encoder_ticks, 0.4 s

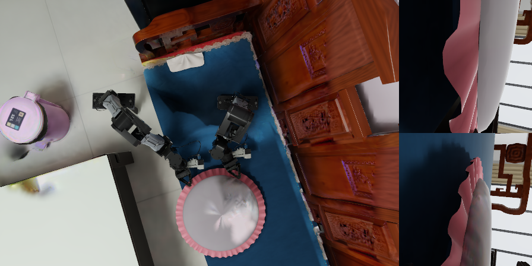R joints 156 110 18 66 -53 -111, -346 -304 49, -82 -51 -27, -24 -13 96, 74. L joints -130 132 61 54 20 -85, -400 -79 43, -84 -47 -27, -23 -14 96, 4. Camera -205 -127 1319, 4 0 -100, 2 -100 0
3824,3301,2251,2797,1449,789,74,569,3550,2743,2663,2275,1085,4

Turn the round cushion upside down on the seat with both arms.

3824,3305,2250,2807,1450,793,0,571,3547,2746,2653,2277,1088,0
